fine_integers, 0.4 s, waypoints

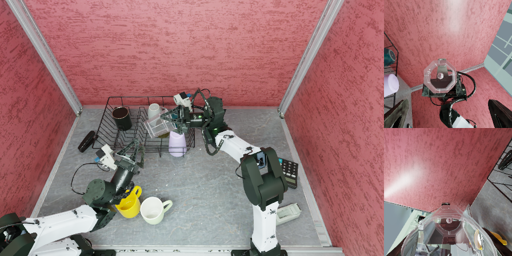R 395 35 298, -10 99 4, 31 7 -95, 79. L 299 114 282, 87 -39 31, -35 -4 94, 99. Camera -107 -58 879, 63 -1 -78, 0 -100 1
39489,3516,29812,-14969,-3180,-1790,7915,29934,11413,28209,11890,6276,11453,9868

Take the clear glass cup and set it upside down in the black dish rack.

39868,4035,29477,-14814,-3190,-2101,3832,30512,10539,26463,12708,6255,11274,9916
